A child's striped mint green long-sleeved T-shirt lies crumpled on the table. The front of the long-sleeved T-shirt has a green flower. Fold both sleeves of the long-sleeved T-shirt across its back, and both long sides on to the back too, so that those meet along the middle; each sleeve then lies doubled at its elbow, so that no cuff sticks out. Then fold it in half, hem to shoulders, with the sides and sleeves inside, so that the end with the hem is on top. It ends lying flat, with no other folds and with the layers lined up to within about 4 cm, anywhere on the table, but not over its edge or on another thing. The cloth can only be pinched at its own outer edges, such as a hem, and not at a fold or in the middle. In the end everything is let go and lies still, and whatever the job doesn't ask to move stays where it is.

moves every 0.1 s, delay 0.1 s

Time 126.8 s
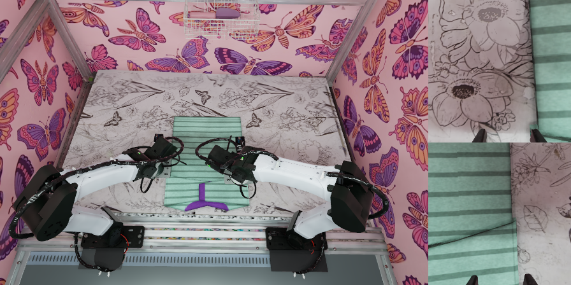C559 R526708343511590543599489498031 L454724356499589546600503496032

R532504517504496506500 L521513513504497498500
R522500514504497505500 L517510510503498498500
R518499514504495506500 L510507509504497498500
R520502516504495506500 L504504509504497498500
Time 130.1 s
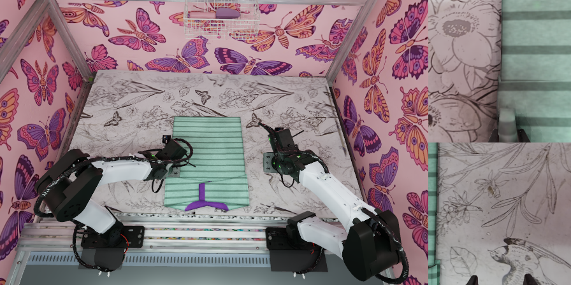C559 R555711355499588548600500500031 L460731360500587549600501499012

L500500500500500500490
L500500500500500500490
L500500500500500500490
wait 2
L499486500500500501490
L498472500500500502490
L501458501500500504490
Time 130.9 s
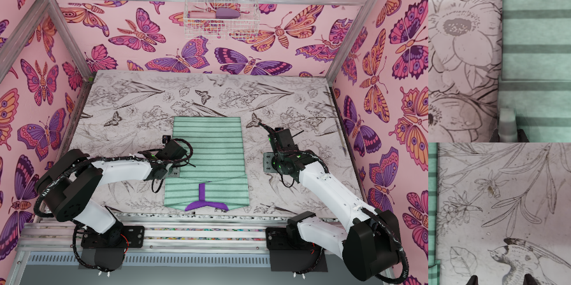C559 R555711355499588548600500500031 L459731359499588548600502499011

L505448503501500504490
L510450500500500508490
L512455495499500511490
L518464493498500513490
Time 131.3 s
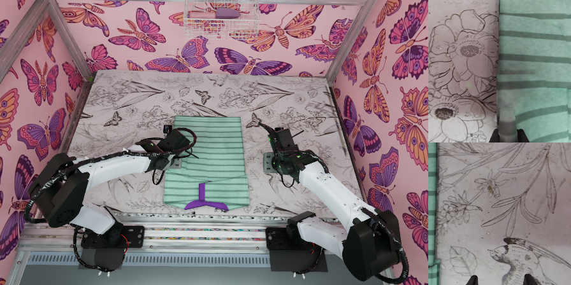C559 R555711355499588548600500500031 L463716362497586550600505498011

L521473494497498515490
L524483494497497516490
L526486494498497516490
L527490494499497516490
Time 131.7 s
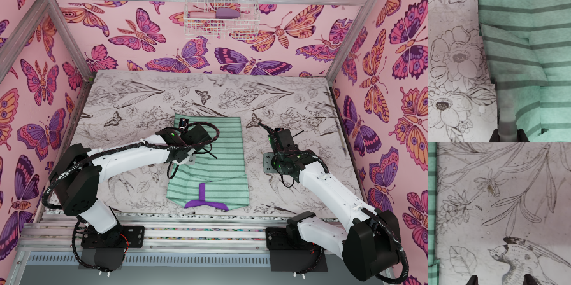C559 R555711355500588548600500500031 L475708362486586549598518496011

L528493495500497515490
L528500496500497515490
L525505496500497515490
L514503495500498511490
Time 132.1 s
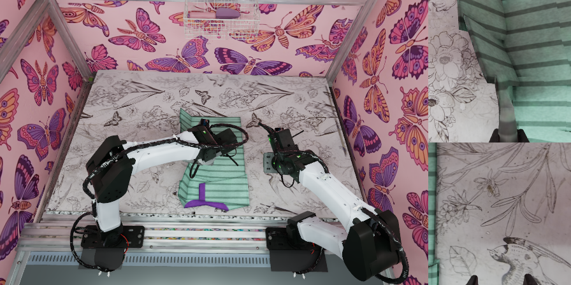C559 R555711355500588548600500500031 L486708362476584549596529497011

L508507495501498508490
L504507496501498506490
L509510498501498505490
L508508497501499504490
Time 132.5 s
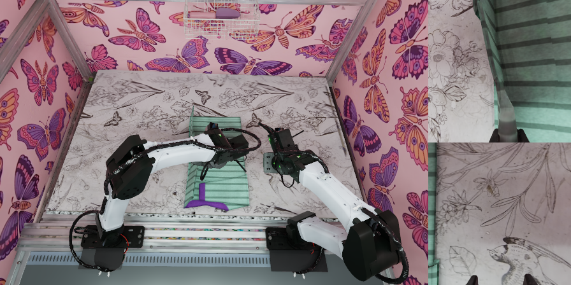C559 R555711355500588548600500500031 L491713361470582549593536499011

L506506496
L505504497
L506505498
L507507498
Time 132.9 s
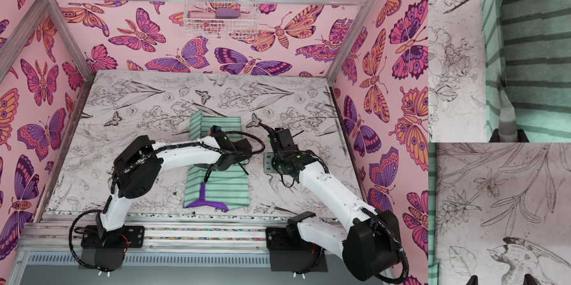C559 R555711355500588548600500500031 L492716361468581548593537499011

L508506498
L508504498
L508505499
L507504498
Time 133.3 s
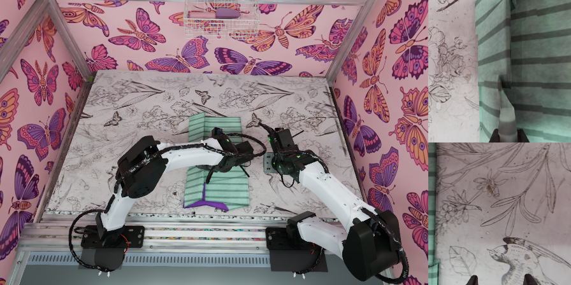C559 R555711355500588548600500500031 L493718361467581549593538499011

L506503498
L506502497
L505501497
L505500497
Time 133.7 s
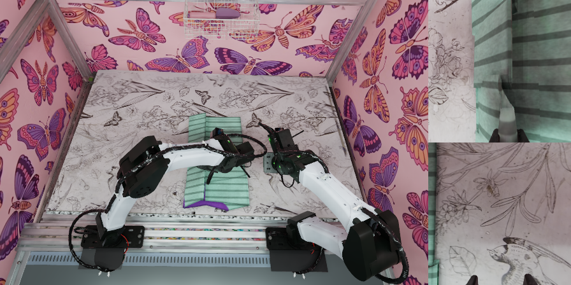C559 R555711355500588548600500500031 L494719361467581549593538499011

L505500496
L503500496
L500500497
L498500498
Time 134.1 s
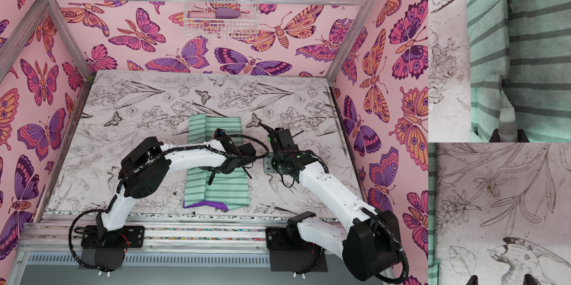C559 R555711355500588548600500500031 L495719361468581550593537499011

L498500499
hold
hold
hold
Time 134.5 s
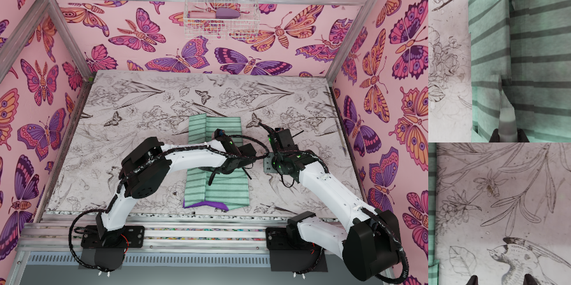C559 R555711355500588548600500500031 L495719360467580550593538500011

hold
L500500500500500501522
L500500500500500501522
L500500500500501501517
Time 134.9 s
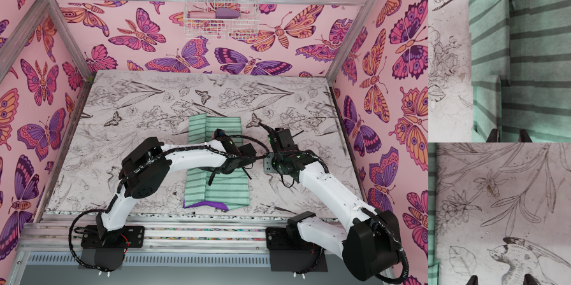C559 R555711355500588548600500500031 L495719361467580549592538500032

hold
hold
hold
hold
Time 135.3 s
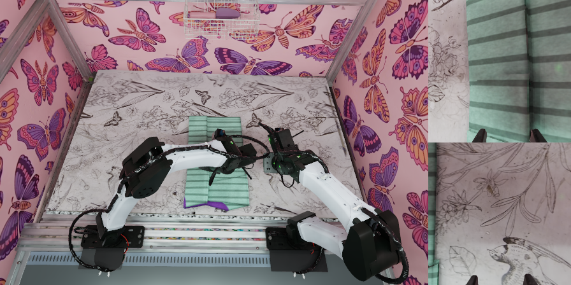C559 R555711355500588548600500500031 L495720360467580549592538500032

hold
L505488500500500492500
L512477501500500484500
L505466503500502477500
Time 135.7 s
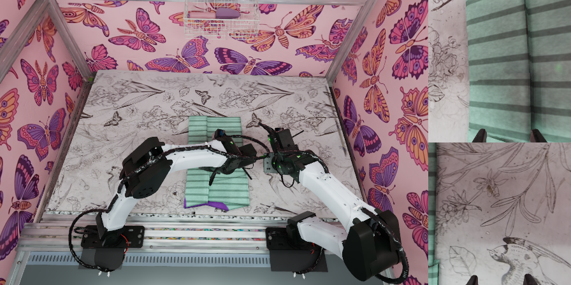C559 R555711355500588548600500500031 L495719360468581549593537499032

L497457505501503472500
L488466515500511476500
L488480526501518480500
L491495532501525485500
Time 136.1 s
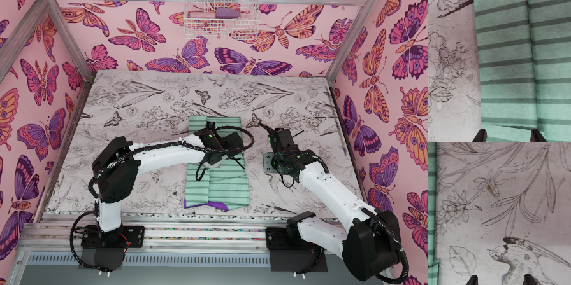C559 R555711355500588548600500500031 L489708363488585551598518494032

L494500534502529487500
R487508502 L501496533503530487500
R475517504 L506489532505528486500
R466523506 L509486529506527486500
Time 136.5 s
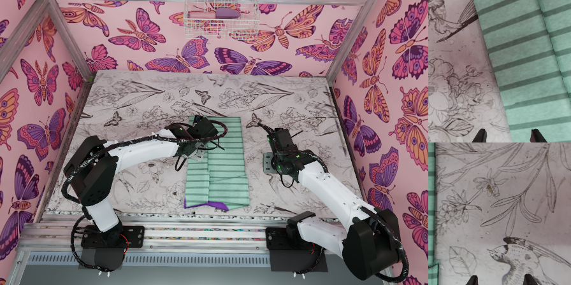C559 R554713355500588547600499501031 L481712370500588548596514475032

R464522509502503501500 L508487527506526487500
R463518513504505502500 L505487526507526487500
R463516515505505503500 L503486526507525487500
R464517516506505504500 L501485529507527486500
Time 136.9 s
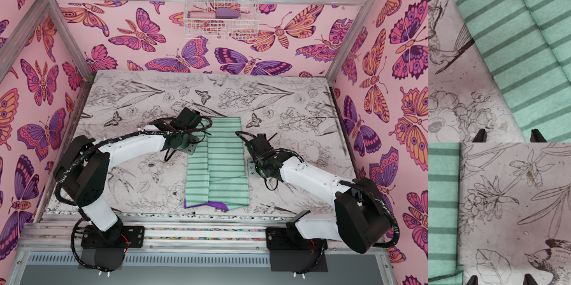C559 R542724354502590543600496503031 L477714377516588545588508454032

R464516519507505504500 L499484533508530485500
R473512519507504504500 L496484535509533485500
R482508519507504505500 L496487534509534486500
R488501518507503505500 L498490533509536486500
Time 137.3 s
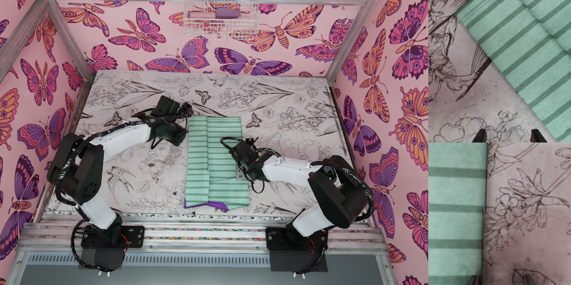C559 R535731357503589545600497500031 L469714386532586541577501436032

R492505512504502503500 L500488535509537485500
R495504507502501502500 L499484535510537485500
R498504503 L497483533510537485500
R500504500 L495485529509537485500
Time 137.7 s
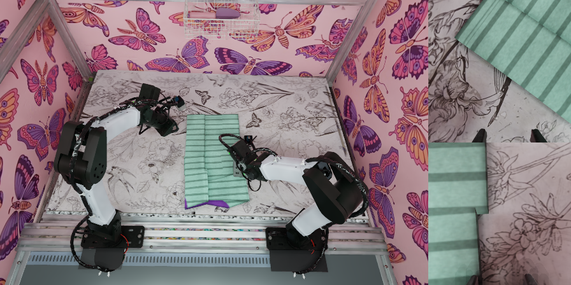C559 R533731360501587549600500499031 L464715398549581531556497417032

R500504499 L493488526508537485500
R499504499 L493489521507534486500
R499504499 L494489515506531487500
R500504499 L497488509505527487500
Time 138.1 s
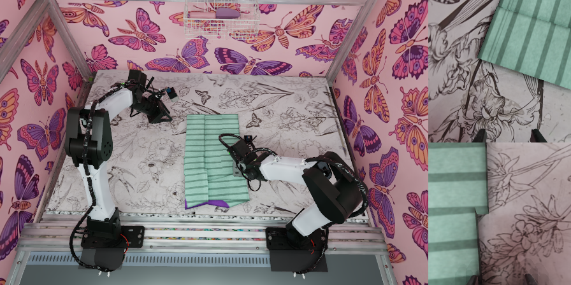C559 R532731361501587549600500499031 L458715409561577517530497405032

R501504498 L502488502504520488500
R501504497 L502489500503516489500
R502504496 L501490500502513489500
R502504496 L500490506502512489500
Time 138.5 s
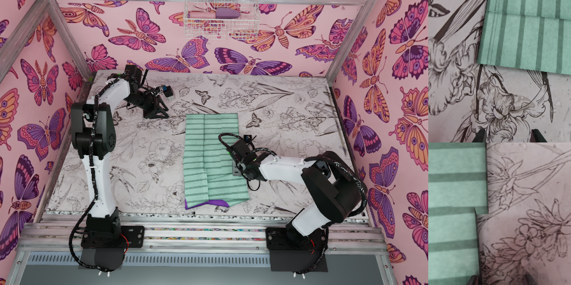C559 R532732361500587550600501499031 L457715411566575509515498401032

R502503495 L498491507502510489500
R502503496 L498491505502509490500
R502503496 L499491504502508490500
R502503496 L500490505502508490500
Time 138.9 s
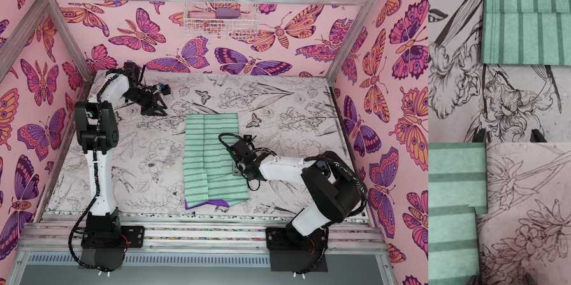C559 R532732361500587550600501498031 L455715413568573503506499400032

R502503496 L501490504501506490500
R502503496 L502491502501504490500
R502502497 L503491499500502490500
R502502497 L504491500500501491500
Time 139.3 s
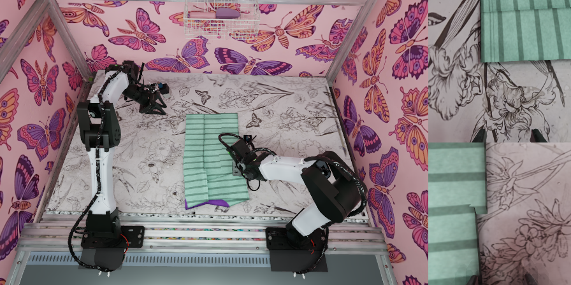C559 R532732361500587550600501498031 L454715414569573499500499400032

R502502497 L504491502501500491500
R502502497 L504491504501500491500
R502502498 L504492504501500492500
R502502498 L503494503501500494500
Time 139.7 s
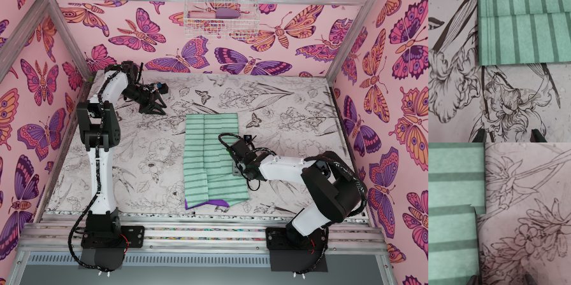C559 R532732361500587550600501498031 L454714414571570499499499400032

R502502497 L504495501501500495500
R502502497 L503497500
R502502498 L502499500
R502502498
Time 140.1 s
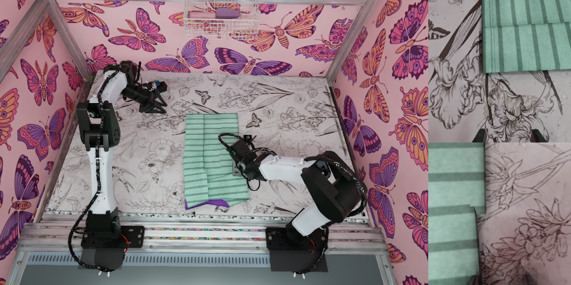C559 R532732361500587550600501498031 L455713415575566499499499400032

R502502497
R502502498
R502502498
R502502498
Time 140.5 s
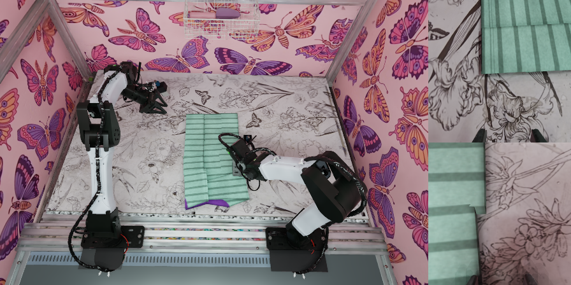C559 R532732361500587550600501498031 L455713414575566499499499400032

R502502497
R502502497
R502502498 L499498500
R502502498 L499498500
R502487498 L499498499
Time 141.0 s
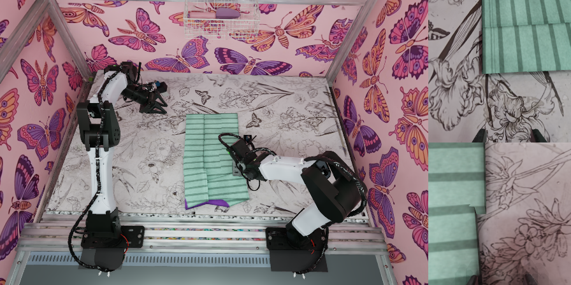C559 R532732361500587550600501498031 L455713415575566499499500400032

R503473498 L499498499
R493466501500497500500 L499498500
R481461509503494502500 L499497500
R477464517507495504500 L499497500
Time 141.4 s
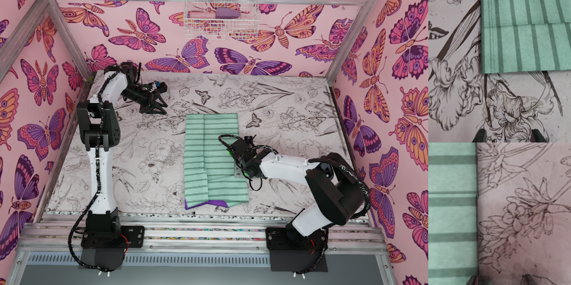C559 R534729357504591541600495500031 L455714414575566499499499400032

R480470517509496505500 L499497500
R486478515509498505500 L499497501
R488480514509499505500 L499497500
R487480516510499506500 L499497500
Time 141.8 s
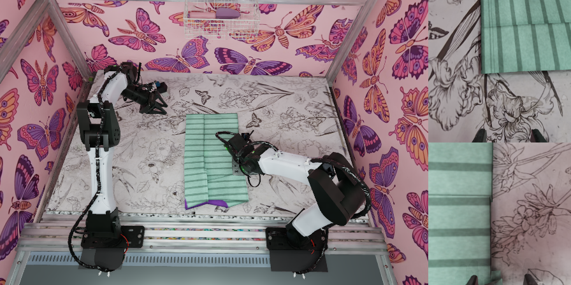C559 R532727357503592540600495503031 L455714414575566499499499400032

R486479517510499506500 L499497500
R487479517510500506500 L499498500
R488481516509500505500
R492486512507501504500
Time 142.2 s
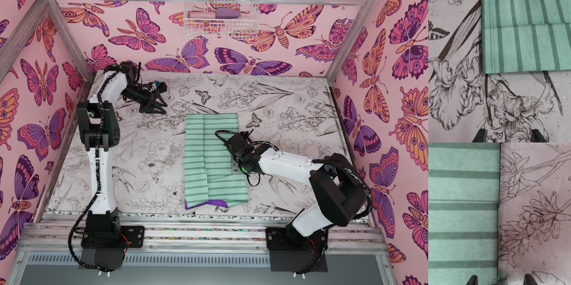C559 R529723360500590544600499504031 L455713414575566499499500400032

R497494507504501501500
R501499503
hold
hold
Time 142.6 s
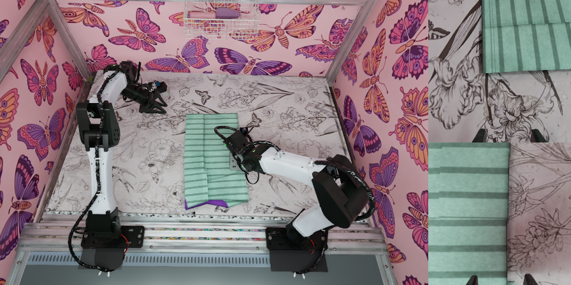C559 R528721362499588548600500503031 L455713414575567499499500400032

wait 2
R500509500
R500516500
R500518500
R503523498
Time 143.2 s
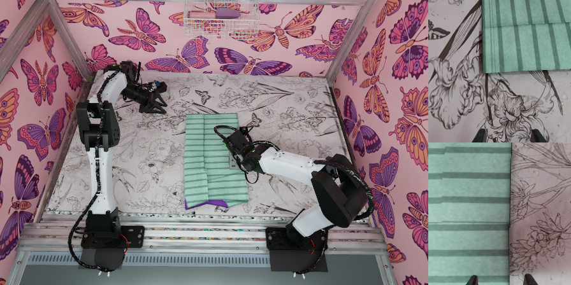C559 R527722363498587549600501503031 L455713414575567499499500400032

R504524496
R505523496
R505521496
R505518496
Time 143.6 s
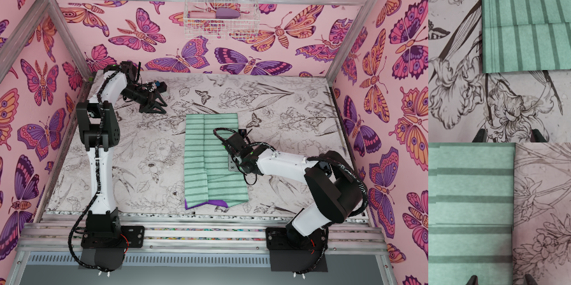C559 R527726363498587549600501503031 L455713414575567499499500400032

R505518497
R505519497
R506520496
R507517496498500498500
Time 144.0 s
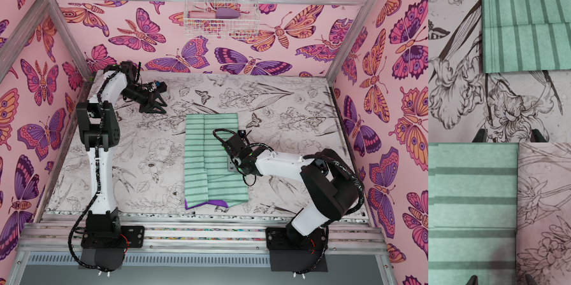C559 R527729364497587550600501503031 L455713414575567499499500400032

R507514495
R507512495498500498500
R506511495497500498500
R507511495497500498500
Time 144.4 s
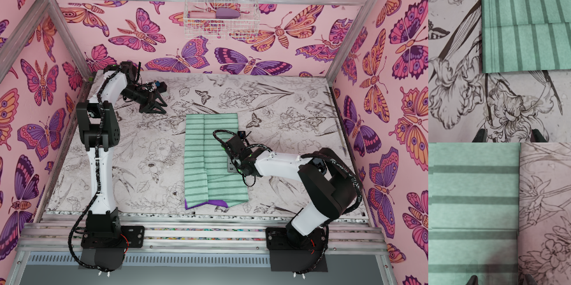C559 R527729364497586550600502503031 L455713414575567499499500400032

R507511494497500498500
R506510494497499498500
R504508496497500498500
R502503499
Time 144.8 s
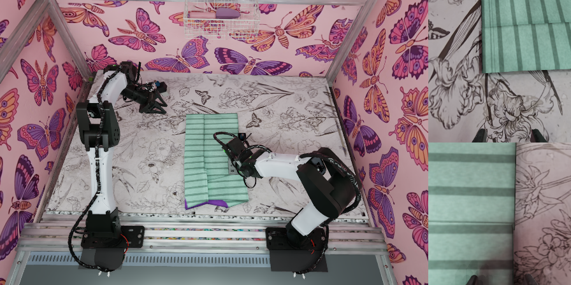C559 R528731363498587549600500504031 L455713414575567499499500400032

R501502499
R501502499
R501502499
R501502499
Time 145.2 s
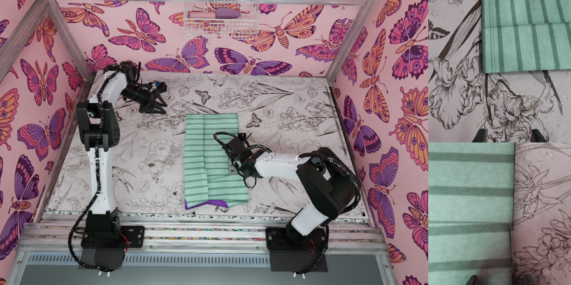C559 R528731363498587549600500504031 L455713414575567499499500400032

R501502498
R500502498
R500502498
R500502498
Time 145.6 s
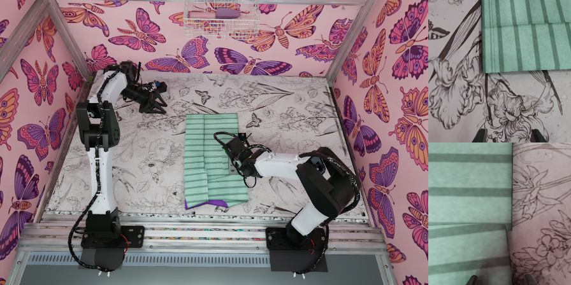C559 R528731363499587548600499504031 L455713414575567499499500400032

R500502498
R500502498
R500502498500499500469
R500502498500499500469
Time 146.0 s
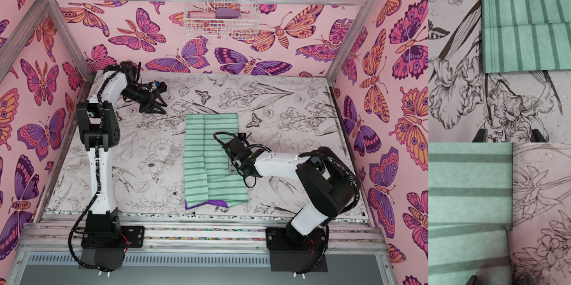C559 R528731363499587549600499503015 L455713414575567499499500400032

R500502498499499500485
R500502498500500500489
R500502498500500501489
R500501498500500500489
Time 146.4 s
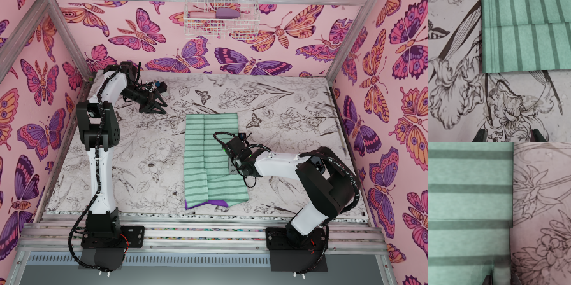C559 R528731363499588548600499504011 L455713414575567499499500400032

R501501499
R501501499
R502487499
R502473499500500498490
R500459499500500496490
R497447501501500495490
R489440504504500495490
R485441503505501492490
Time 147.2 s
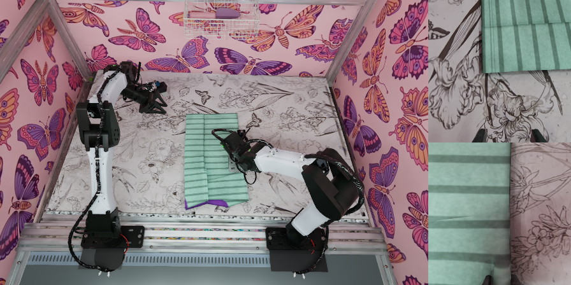C559 R528725362502590544600495505011 L455713414575567499499500400032

R481449501505502489490
R478457500505503487490
R476470500505503485490
R475475499505504485490
